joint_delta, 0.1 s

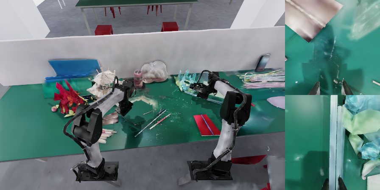R joints -11 128 102 -44 -13 -75, 510 -369 42, 37 16 -91, 86 -42 28, 10. L joints -24 106 84 -68 -5 -76, 321 182 92, 6 7 -100, 79 -61 0, 26. Camera -117 60 825, 63 1 -78, 0 -100 -1

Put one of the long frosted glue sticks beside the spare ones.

R491522470526486491495 L447527512519488598501
